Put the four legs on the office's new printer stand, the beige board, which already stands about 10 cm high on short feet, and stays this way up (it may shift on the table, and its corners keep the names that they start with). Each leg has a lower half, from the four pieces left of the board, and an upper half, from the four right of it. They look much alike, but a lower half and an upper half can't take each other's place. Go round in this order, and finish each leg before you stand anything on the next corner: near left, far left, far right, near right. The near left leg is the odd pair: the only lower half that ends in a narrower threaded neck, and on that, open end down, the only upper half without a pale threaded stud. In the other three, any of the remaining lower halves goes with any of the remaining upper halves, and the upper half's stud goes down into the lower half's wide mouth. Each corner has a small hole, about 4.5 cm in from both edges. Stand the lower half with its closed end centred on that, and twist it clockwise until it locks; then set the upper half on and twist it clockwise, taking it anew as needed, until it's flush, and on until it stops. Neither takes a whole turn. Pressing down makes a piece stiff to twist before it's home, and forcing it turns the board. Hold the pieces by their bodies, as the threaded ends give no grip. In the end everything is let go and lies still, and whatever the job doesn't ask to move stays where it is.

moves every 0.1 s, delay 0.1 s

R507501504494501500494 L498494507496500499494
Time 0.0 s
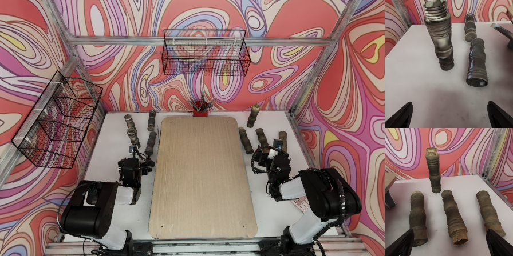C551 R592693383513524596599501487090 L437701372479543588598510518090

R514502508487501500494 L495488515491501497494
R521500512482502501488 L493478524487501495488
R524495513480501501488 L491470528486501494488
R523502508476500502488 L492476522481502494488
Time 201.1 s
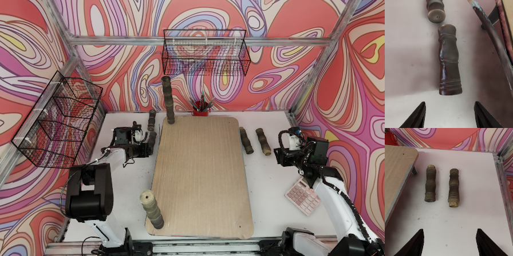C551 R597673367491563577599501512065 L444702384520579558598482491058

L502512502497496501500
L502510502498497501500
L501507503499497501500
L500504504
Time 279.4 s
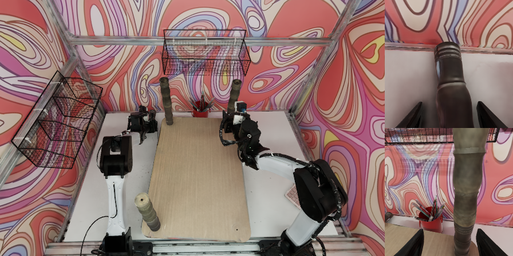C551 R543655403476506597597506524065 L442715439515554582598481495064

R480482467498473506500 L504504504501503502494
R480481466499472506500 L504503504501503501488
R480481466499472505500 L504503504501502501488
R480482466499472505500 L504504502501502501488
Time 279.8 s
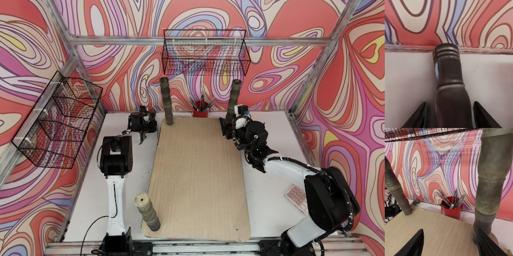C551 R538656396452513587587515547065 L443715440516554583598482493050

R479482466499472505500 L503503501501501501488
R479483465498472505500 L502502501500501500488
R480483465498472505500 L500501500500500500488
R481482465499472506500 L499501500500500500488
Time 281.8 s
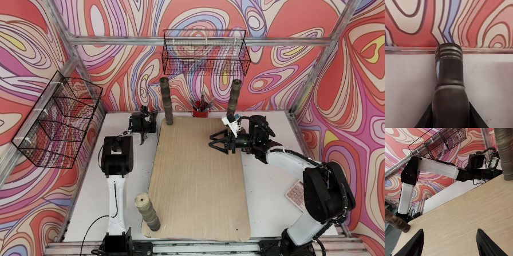C551 R520660367401514506512552585065 L444715440517553583598483491036

R497484491506492503500
R498485492507494503500
R498486493508496502500
R499487495508497502500
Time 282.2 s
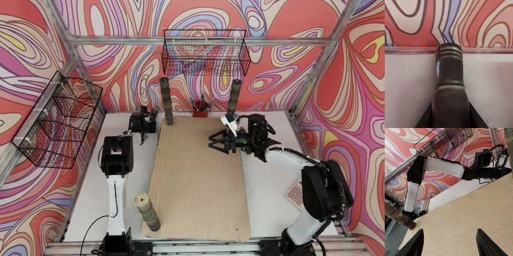C551 R519659366401512501507554584065 L444715440517553583598483491036

R499487496508497502500
R499486496509497502500
R499487496508498502500
R499489497506499501500
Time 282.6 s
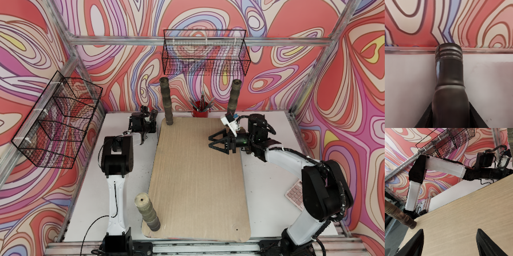C551 R519658365401512499505551586065 L444715440517553583598483491036

R499491497505499501500
R499491498504500501500
R500492498
R500494499
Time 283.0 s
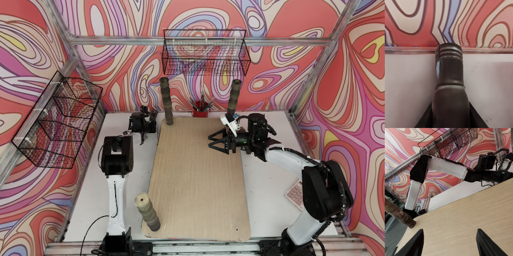C551 R519657365401511499504549587065 L444715440517553583598483491036

R500496500
hold
hold
hold
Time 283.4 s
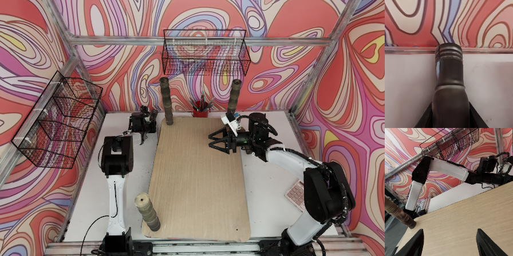C551 R519656364401511499504547588065 L444715440517553583598483491036

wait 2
R500502501
hold
R500502501
R500502501
R500502501
L498494489
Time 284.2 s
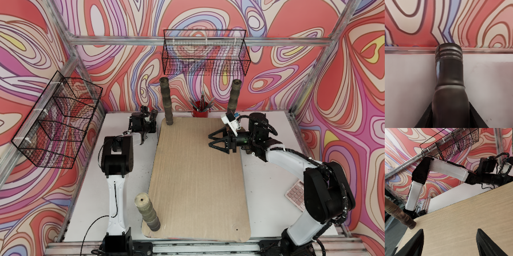C551 R519655365401510499504547588065 L444715440517553583598483491036

L496488479
L491481471
L485474471499500502500
L478467473501500503500
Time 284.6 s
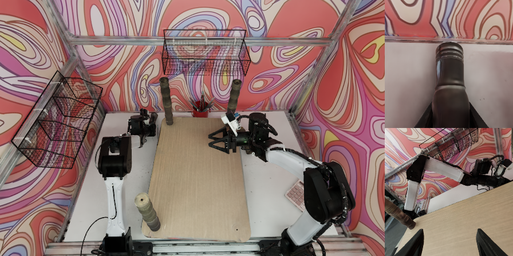C551 R519655365401511499504547588065 L444715431518557581598482491036

L474460475503501504500
L478453477506502504500
L483446479508503505500
L493441480510506505500
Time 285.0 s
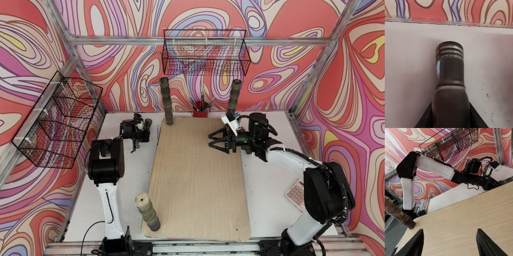C551 R519655365401511499504547588065 L437712418516562577598484493036

L499438480512508505500
L505440480513509504500
L509443479513510503500
L514446480513511503500
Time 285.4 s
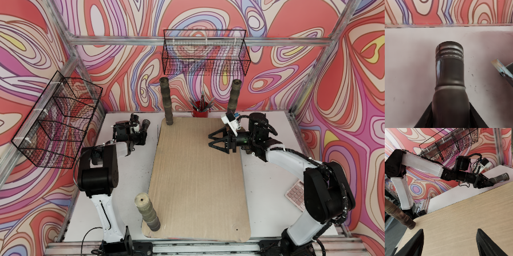C551 R519655365401511499504547588065 L438702408520560578598488485036

L517447481513513503500
L521448481514514503500
L526450481514515502500
L529452480514516502500
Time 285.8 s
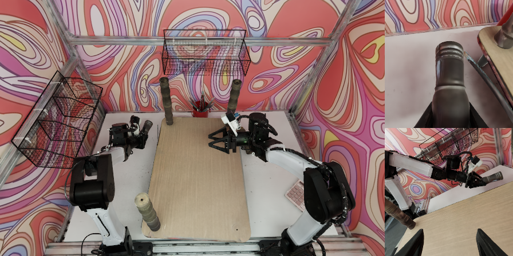C551 R519655365401511499504547588065 L443693399527556578596490473036

L532453481514517501500
L535455480515518501500
L535456479515518500500
L536458478516519500500
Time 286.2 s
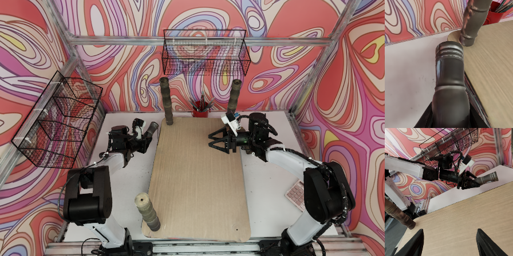C551 R519655365401511499504547588065 L452687390539552576591493459036

L536457479517520500500
L537457479518521500500
L538458479518521499500
L539458478520522499500
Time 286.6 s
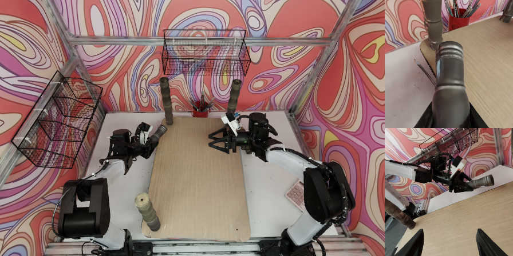C551 R519655365401511499504547588065 L460682383551547572583495445036

L540458478521524498500
L540457480523525498500
L541456482524525498500
L543457483526526497500
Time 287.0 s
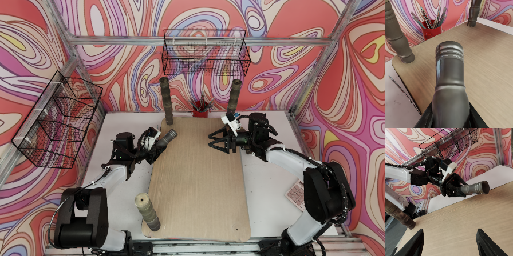C551 R519655365401511499504547588065 L473677374568538563568501426036

L544457484526526497500
L541459485526524497500
L536462488524521497500
L531466490522518497500
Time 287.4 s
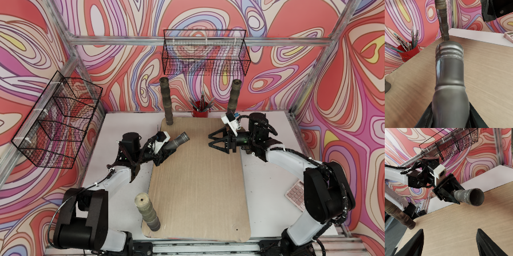C551 R519655365401511499504547588065 L484672369580529552552510415036

L521471495517513497500
L518475496516511498500
L516476497515509498500
L516476497514509498500
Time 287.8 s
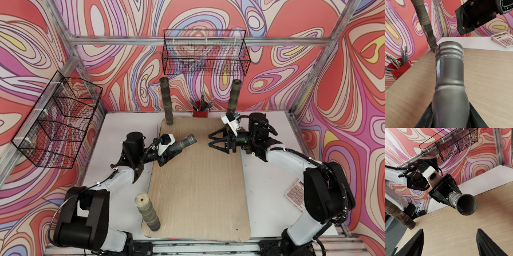C551 R519655365401511499504547588065 L490669366586524544541519411036

L515477498514508498500
L513478499513508498500
L513478500513507497500
L513477500512507497500
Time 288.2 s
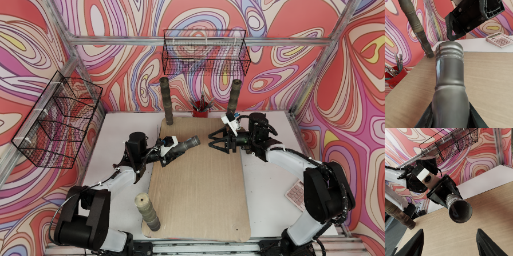C551 R519655365401511499504547588065 L493669364589522540536523409036

L513477500512507497500
L510477501511506498500
L507478502511504498500
L505478504510503498500
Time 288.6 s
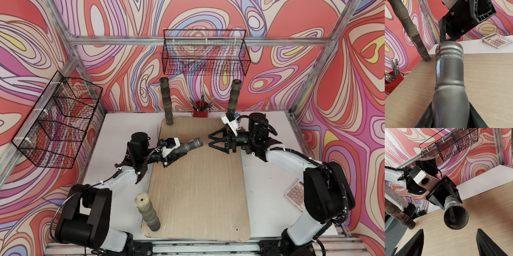C551 R519656365401511499504547588065 L495668363590521538533525409036

L505478504509503497500
L505478504509503497500
L505478504509503497500
L504480504508502498500
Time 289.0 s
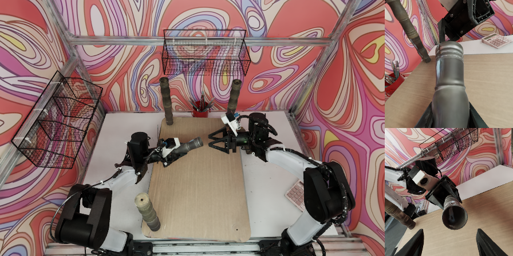C551 R519656365401511499505547588065 L495667363591519537531528409036

L503485503506501498500
L501492502503501499500
L501497501
hold
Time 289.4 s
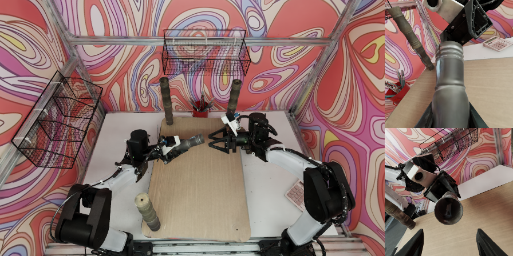C551 R519656365401511499504547588065 L496662364592515537530532410036

hold
L499502500
L499502500
L499502500
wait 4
R491499499 L500502500
R481498499500501499500
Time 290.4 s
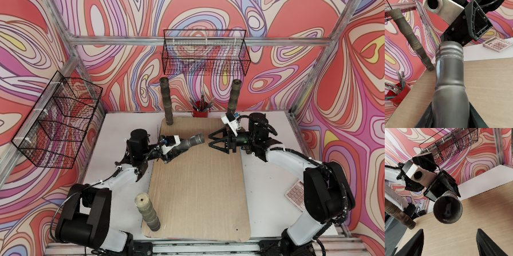C551 R518656365401511499504548588065 L496662364592515536530533410036

R472498500 L500502500
R470497503
R474493508503503500500
R479489511505504501500
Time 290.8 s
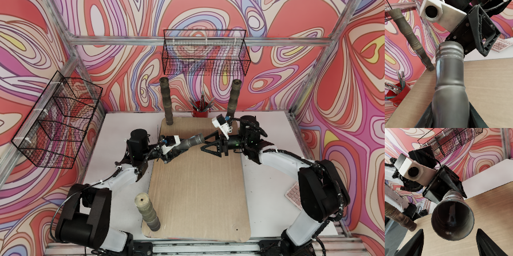C551 R509660362401514497504551586065 L496662364592515536530533410036

R482485511506503502500
R485485510506503502500
R487486509505502502500
R491486508505502502500
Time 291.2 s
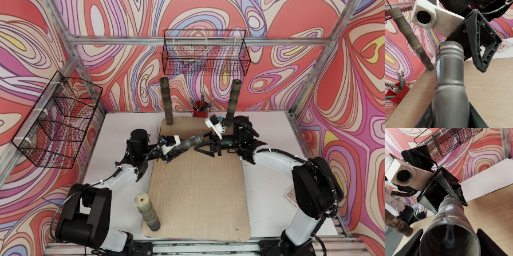C551 R504660363401514498505550586065 L496663364592515536530532410036

R492485508505502502500
R491485507505502503500
R489485507505502503500
R489486506505501503500
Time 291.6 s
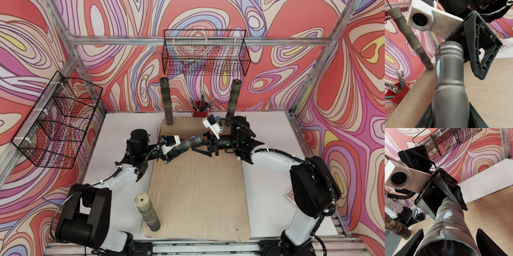C551 R502660363401514498506550586065 L496663364592515536530532410036

R492485507505501502500
R495484507505502503500
R497483507505502503494
R498485506505501502494
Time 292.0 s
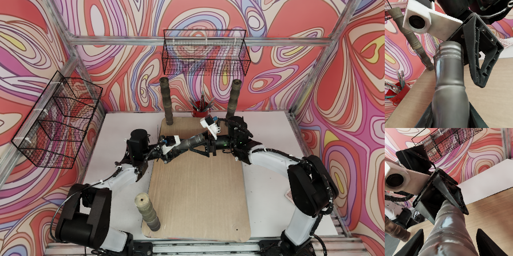C551 R500660363401514499506550586063 L496663364592515537530532410036

R498486505505501502488
R498486505505501502488
R499488504504501502488
R499491503503501501488
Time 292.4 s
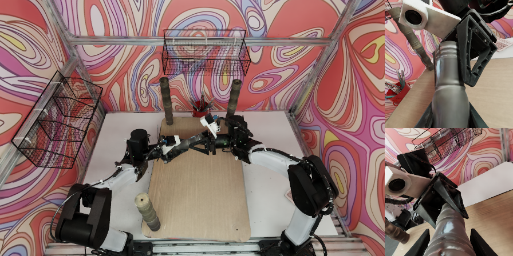C551 R500659364401513500506549587048 L496663364592515537530532410036

R500494502502500501488
R500496501501500501488
R500496500501499501488
R500496500501500501494
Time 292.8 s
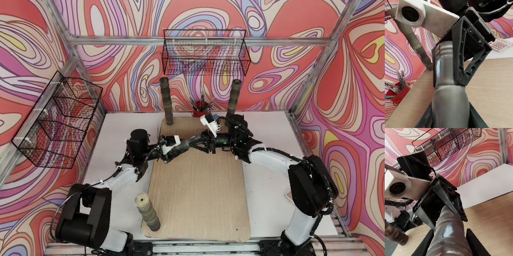C551 R500658365401513501507548587040 L496663364592515537530532410036

R500496500501500501494
R500496500501500501494
R500496500501500501504
R500496500
R500496500
R500496500
R500496500
R500496500
R500496500
R500497500
R500497500
R500497500
R500497500
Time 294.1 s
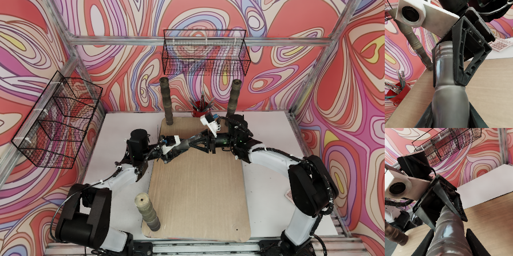C551 R500658365401513501507548588040 L496662364592515537530533411036

R500497500
R500498500
R500498499
R500498499
R500498500
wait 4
L500501499499500500530
L500501499499500500530
L499500500500500500519
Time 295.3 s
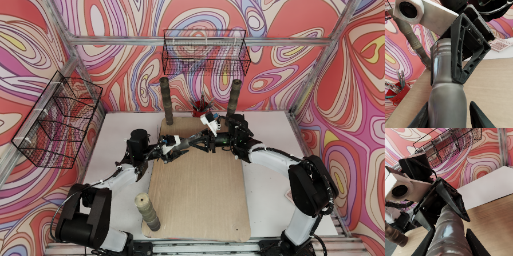C551 R499655365401510501506545589040 L497663364592516536530531410064

R501509497497499497500
R501512497496499497500
R501511497496500497500
R501510498497500497500 L488497496
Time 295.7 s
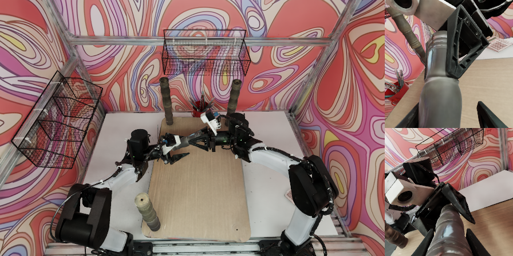C551 R499654365401510501505545589040 L497663364592516536530531410065

R501509498498500498500 L477495492
R501508498 L467492487
R501506499 L463486483502500500500
R501505499 L467488483498495500500
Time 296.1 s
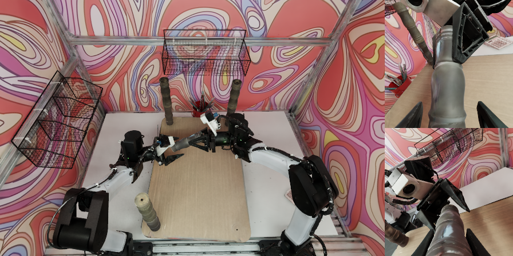C551 R500656365401512500506547588040 L489663363591516539533530411065

R501504499 L471494485493490501500
R504504489503497495500 L472500490489485501500
R507503479507494491500 L470504497487481501500
R510502468510491487500 L467508503485478501500
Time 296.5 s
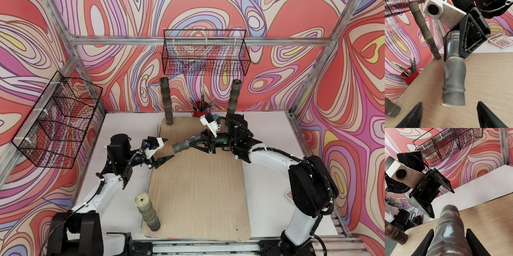C551 R501658363401516499507545589040 L479660359585519549544527414065

R512500460513488485500 L466510505484476501500
R512501458514487483500 L465510506484475501500
R513502459514486483500 L464510505485475501500
R515505460514487482500 L464510506485474500500
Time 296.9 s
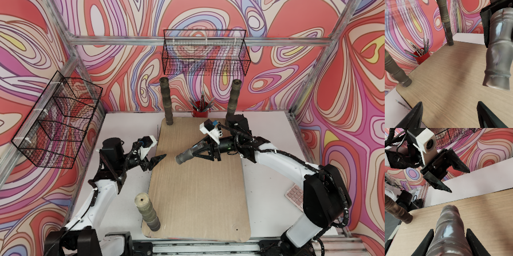C551 R504657351405531491501532595040 L469663360571528564562517423065

R516507460513487481500 L463511506485474500500
R517508461513487480500 L463511505486474500500
R518506461513486480500 L461510505486474500500
R520506462512486480500 L461507505487474501500
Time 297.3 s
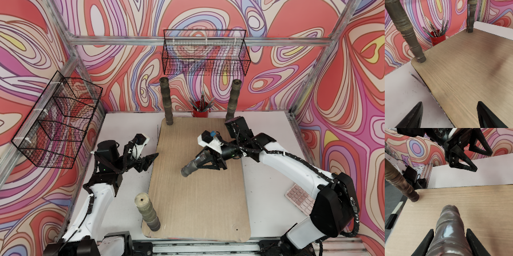C551 R508659339414548484492518598040 L459667362555539574578507438065

R521506463511486480500 L461506505488474501500
R521505464511486480500 L461501505489473501500
R522505464511486480500 L459496506491473502500
R523504465511486480500 L458493507492473502500
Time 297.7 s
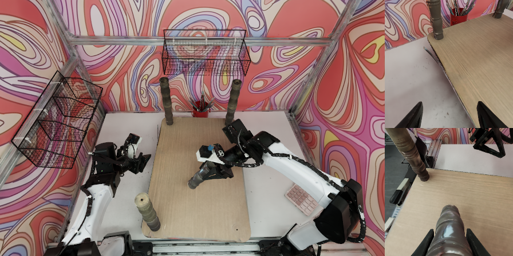C551 R513660328427565479479508598040 L450673362536552577591500458065

R524503466510486480500 L457493507492473502500
R524503467510486480500 L458495506492472502500
R524503468510486480500 L458498506491472502500
R520502478506491485500 L468497504494479501500
